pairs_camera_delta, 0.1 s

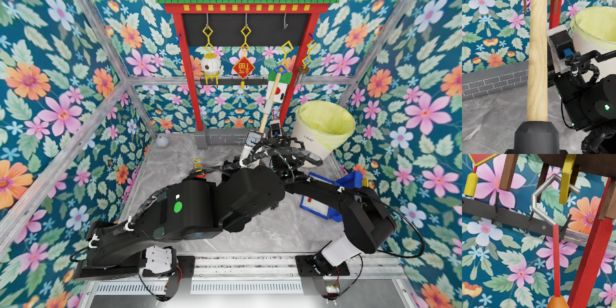R 182 -123 664, -2 -94 33, 95 -12 -28, 18. L 57 14 415, 32 -50 80, 94 26 -22, 24. Camera 799, 0 -62 -78

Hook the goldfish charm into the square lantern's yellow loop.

R: position x=+5 y=+2 z=-4 rotation rx=+0.3 ry=+0.0 rz=+0.3 grip=-18 | L: grip=-24
